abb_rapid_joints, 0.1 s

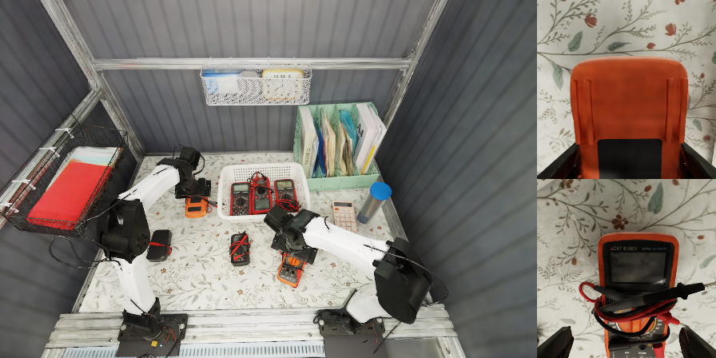R joints 45 84 57 -58 11 70, 204 -142 87, 19 -7 -98, -42 -91 -2, 87. L joints -12 116 95 -53 -6 -13, 445 224 90, 28 2 -96, 4 -100 -1, 76. Camera -119 -49 873, 63 -1 -78, -3 -100 0
T_ROB_R: MoveAbsJ [44.6,83.7,57.4,-58.4,10.8,69.8], vmax, fine, tool0;
T_ROB_R: g_MoveTo 86.7;
T_ROB_L: MoveAbsJ [-11.7,115.5,94.6,-53.3,-5.8,-13.4], vmax, fine, tool0;
T_ROB_L: g_MoveTo 75.9;

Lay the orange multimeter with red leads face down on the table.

T_ROB_R: MoveAbsJ [44.6,83.5,57.4,-60.2,10.7,69.8], vmax, fine, tool0;
T_ROB_R: g_MoveTo 86.8;
T_ROB_L: MoveAbsJ [-11.7,115.5,94.6,-53.3,-5.9,-13.3], vmax, fine, tool0;
T_ROB_L: g_MoveTo 35.3;
